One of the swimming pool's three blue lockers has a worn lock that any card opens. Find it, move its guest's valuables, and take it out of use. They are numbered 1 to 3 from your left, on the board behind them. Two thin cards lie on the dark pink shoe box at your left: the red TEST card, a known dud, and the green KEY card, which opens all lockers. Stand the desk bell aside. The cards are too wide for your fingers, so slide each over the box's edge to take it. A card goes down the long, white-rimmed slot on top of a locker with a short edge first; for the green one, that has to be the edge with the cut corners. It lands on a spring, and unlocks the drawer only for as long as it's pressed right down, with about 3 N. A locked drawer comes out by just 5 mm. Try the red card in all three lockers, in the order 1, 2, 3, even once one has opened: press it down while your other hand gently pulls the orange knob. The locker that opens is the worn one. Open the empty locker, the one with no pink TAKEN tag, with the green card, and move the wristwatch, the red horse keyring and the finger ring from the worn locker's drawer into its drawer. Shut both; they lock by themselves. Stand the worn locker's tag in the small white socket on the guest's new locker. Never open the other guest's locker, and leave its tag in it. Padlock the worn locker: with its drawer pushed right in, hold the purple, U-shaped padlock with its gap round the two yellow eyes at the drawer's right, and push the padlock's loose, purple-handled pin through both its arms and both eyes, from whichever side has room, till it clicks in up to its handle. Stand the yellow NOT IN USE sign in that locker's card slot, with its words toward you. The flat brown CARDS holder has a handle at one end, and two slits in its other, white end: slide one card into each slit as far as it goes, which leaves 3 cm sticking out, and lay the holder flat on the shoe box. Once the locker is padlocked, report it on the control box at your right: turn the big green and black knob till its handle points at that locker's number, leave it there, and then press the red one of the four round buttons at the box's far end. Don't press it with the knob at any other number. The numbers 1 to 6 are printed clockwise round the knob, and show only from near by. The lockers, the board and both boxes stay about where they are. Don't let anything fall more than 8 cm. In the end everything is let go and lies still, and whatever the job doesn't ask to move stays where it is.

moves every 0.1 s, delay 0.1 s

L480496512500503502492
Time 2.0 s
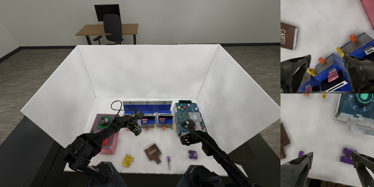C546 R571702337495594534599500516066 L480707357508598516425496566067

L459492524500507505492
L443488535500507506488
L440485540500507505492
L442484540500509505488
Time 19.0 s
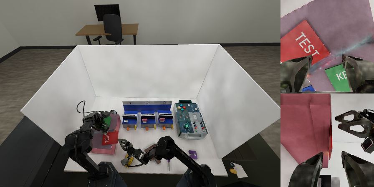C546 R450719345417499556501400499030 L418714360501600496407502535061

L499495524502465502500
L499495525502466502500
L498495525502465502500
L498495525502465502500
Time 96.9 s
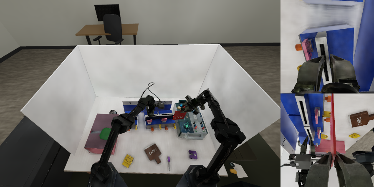C546 R567682381437577492512499401003 L513717399503600503499497600009

L490517501498499502500
L490517501498499502500
L490516501498499502500
L490516501498499502500
L490516501498499502500
L490517501498499503500
L490516501498499502500
L490516501498499502500
L490517501498499503500
L490517500498499502500
L490518500498499502500
L490517501498499503500
L490517501498499503500
L490517500498499503500
L490516500498499502500
L490516501498499502500
L490517501498499503500
L493506500498499503500
L495496500498499503500
L500490498498498503510
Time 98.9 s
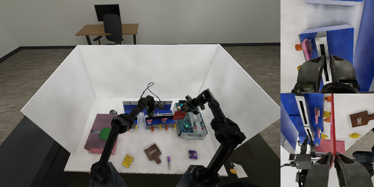C546 R567682381437577492512499401003 L512717399502600502499498600009

L507483498498496501510
L517484498500495499535
L521490497500495499530
L523495495500496499517
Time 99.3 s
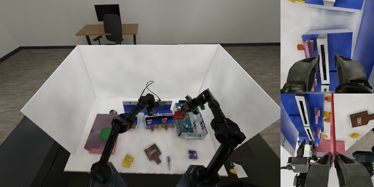C546 R567682381437577492512499401003 L512714399499600500491500600044

L522496495500497499500
L518496496
L516497497501500498500
L515499498
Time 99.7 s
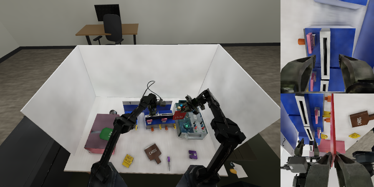C546 R567682381437577492512499401003 L515714399499600499487500599047

L517500497
L517500498
L516499497501501499500
L514498496
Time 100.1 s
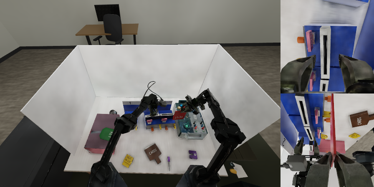C546 R567682381437577492512499401003 L517715399499600500487500599047

L512496497
L510497497
L510496497
L510496497
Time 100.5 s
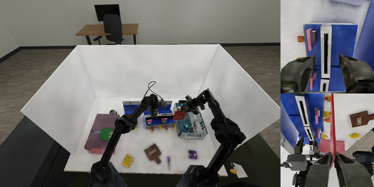C546 R567682381437577492512499401003 L517715398499600500487500599047

L509497498
L506497499
L502499500
hold
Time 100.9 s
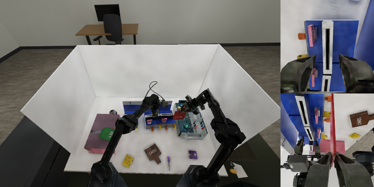C546 R567682381437577492512499401003 L520714398500600501488499599047

hold
hold
L499505499
L498512499
L497515498
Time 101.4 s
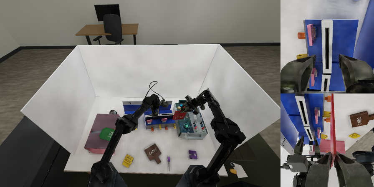C546 R567682381437577492512499401003 L520715398501600501488499599047

L497515498
L498516497
L499516497
L499514497
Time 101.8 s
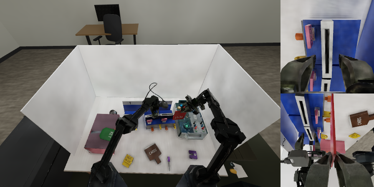C546 R567682381437577492512499401003 L520719398501600502488499599047

L498512498
L498511498
L498511498
L498510498
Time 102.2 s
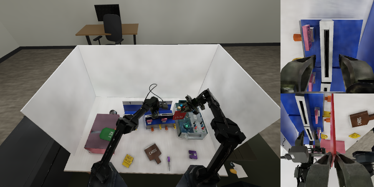C546 R567682381437577492512499401003 L520722399501600502488499599047

L499511497
L499510498
L498508498
L498506498
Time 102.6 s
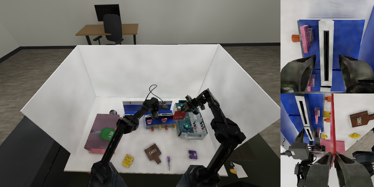C546 R567682381437577492512499401003 L520724399501600501488499599047

L499503498
L499503498
L498503498499499500460
L498503498499499500460
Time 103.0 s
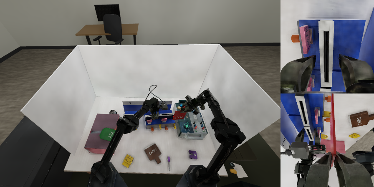C546 R567682381437577492512499401003 L520724399501600501488499599040

L499503498499500500468
L499501499500500500479
L498502499500500501479
L499502499500500501479
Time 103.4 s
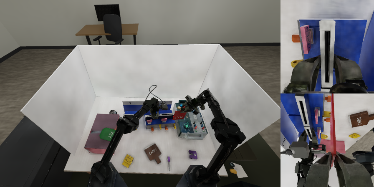C546 R567682381437577492512499401003 L520725398501600501488499599022

hold
L498502499
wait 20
L500502499
L500500499
hold
L499502499
hold
L499495500
L499490500
L498487499
L497483500
L494482501500501500490
L491483502500502499490
L487483503500503499490
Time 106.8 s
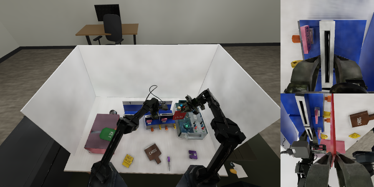C546 R567682381437577492512499401003 L520725397499600500488500599022

L484482505501504498490
L482483507501503498490
L479483509501502498490
L476484511501502499490
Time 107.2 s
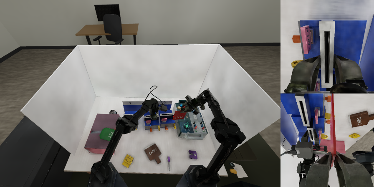C546 R567682381437577492512499401003 L518725396500600499495501600022

L474483514
L472484514502501499490
L469484516
L471483517
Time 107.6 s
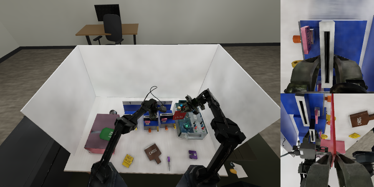C546 R567682381437577492512499401003 L516724395500600499500501600022

L473483518502497499490
L475483518502496499490
L475483519502496499490
L476486519502496499490
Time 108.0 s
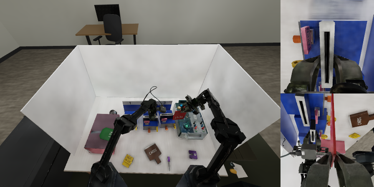C546 R567682381437577492512499401003 L515724395500600499502501600022

L476490519502496499490
L477492519502496499490
L477494519502496499490
L477495519502496499490
L477497518502496499490
L478500519502496499490
L479501518502496499490
L478501518502496499490
L478500519502496499490
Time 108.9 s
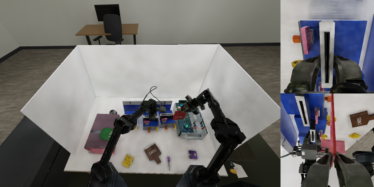C546 R567682381437577492512499401003 L516724395501600499502501600022

L478501518501496500490
L479500518501496500490
L478501518501496500490
L478501518501496500490
L478500519502496500490
L478501518501496500490
L479500518502496500490
L478501518501496500490
L479500518501496500490
L478501518501496500490
L478501518501496500490
L478501518501496500490
L478501518501496500490
L478501517501496500490
L478501518501496500490
L479500518501496500490
L478501518501496500490
L478501518501496500490
L478501517501496500490
L479501518501496500490
L500500500500500500490
L500500500
hold
L498500502
L499500501
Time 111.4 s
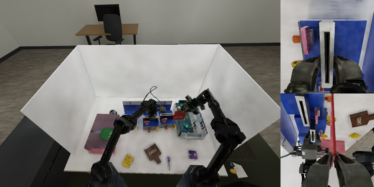C546 R567682381437577492512499401003 L516724395500600500502500600022

L499494501
L499489501500500502490
L499485502
L498481502500500503490
L498477503
L497476505501499501490
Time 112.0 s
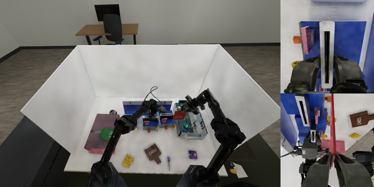C546 R567682381437577492512499401003 L514724394496600498503502600022

L496476510
L495476514503498499490
L496477514503498498490
L493477516503497498490
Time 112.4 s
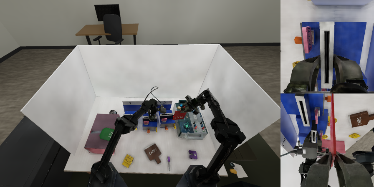C546 R567682381437577492512499401003 L514724393494600496503504600023

L492477518504497498490
L490477519504496497490
L489477521504496497490
L487477523504496497490
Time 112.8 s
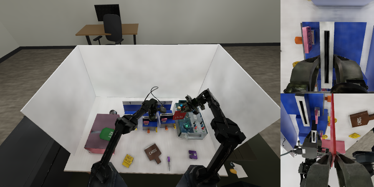C546 R567682381437577492512499401003 L514724393494600496502504600023

L485478525505496497490
L484477525505495497490
L485477525505495497490
L485477525505495497490
